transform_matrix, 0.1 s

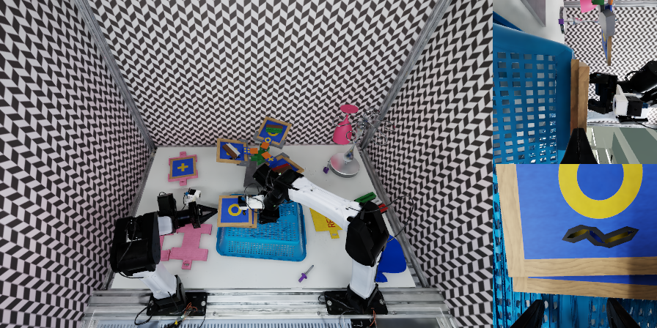R 276 7 121, 0 30 -95, 100 -1 0, 60. L 293 190 116, 22 -97 -4, 2 -3 100, 0. Camera -107 58 905, 63 1 -78, -1 -100 -1
right matrix: 0.006 1.000 0.000 0.276 0.954 -0.006 0.299 0.007 0.299 -0.002 -0.954 0.121; gripper: 0.060
left matrix: 0.975 0.023 0.223 0.293 0.223 -0.031 -0.974 0.190 -0.015 0.999 -0.035 0.116; gripper: 0.000

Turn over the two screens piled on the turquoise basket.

right matrix: 0.003 1.000 -0.005 0.276 0.956 -0.001 0.295 0.014 0.295 -0.006 -0.956 0.122
